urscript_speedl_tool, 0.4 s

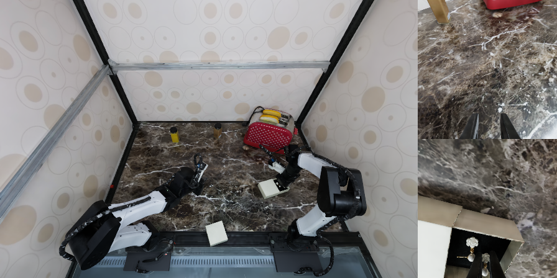R 379 834 399, 0 100 1, 84 0 55, 10. L -31 760 393, 52 57 64, 77 0 -63, 25. Camera 870, 0 76 64, 100 0 0

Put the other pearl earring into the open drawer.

speedl(in_tool([0.001, 0.001, 0.001, -0.01, 0.01, 0.00]), a=5) # right
rq_move(188) # right
speedl(in_tool([0.011, 0.024, 0.015, -0.05, 0.01, 0.03]), a=5) # left
rq_move(189) # left
